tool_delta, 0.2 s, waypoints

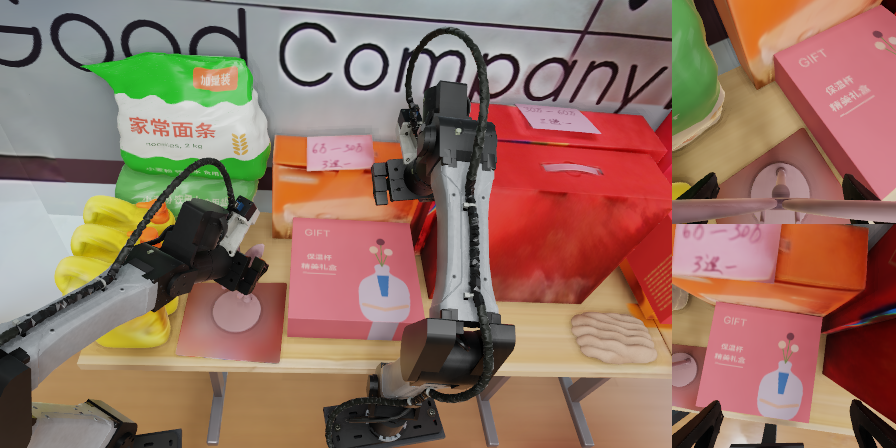R 176 563 566, -7 86 50, 98 -2 18, 93. L -94 716 521, 38 67 63, 86 0 -52, 91. Camera 878, 8 76 65, 99 -11 0

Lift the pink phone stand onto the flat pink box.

L498499503500498500488
